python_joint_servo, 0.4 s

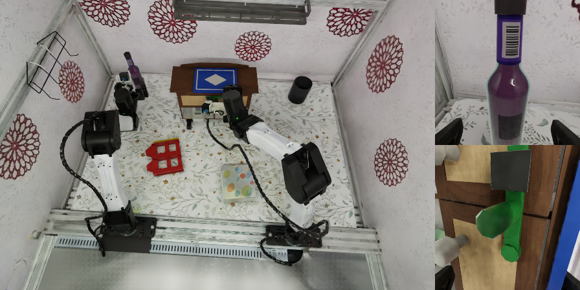R joints 34 109 78 0 22 -75, 481 -46 184, 89 14 -44, 44 5 90, 93. L joints 9 135 73 57 -1 1, 609 391 108, 99 14 -7, 14 -99 0, 84. Camera -122 -21 935, 46 1 -89, 5 -100 1
right.servo_j([0.595, 1.896, 1.353, -0.002, 0.391, -1.316])
right.gripper.move(0.093)
left.servo_j([0.155, 2.349, 1.282, 0.987, -0.010, 0.012])
left.gripper.move(0.084)

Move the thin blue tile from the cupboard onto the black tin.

right.servo_j([0.633, 1.833, 1.270, -0.021, 0.430, -1.288])
left.gripper.move(0.085)
